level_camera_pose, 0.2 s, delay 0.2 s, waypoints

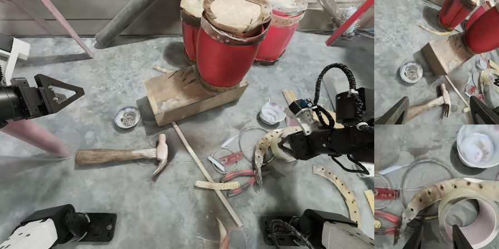R 297 468 171, -24 92 31, 93 12 34, 37. L -263 290 219, 48 61 63, 85 -50 -18, 77. Camera 562, -1 89 45, 100 1 0
R574617293476592531593512534037 L434572305548561563585450482077

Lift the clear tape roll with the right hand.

R575620292478593529593511535038 L434572305549561563585450482077
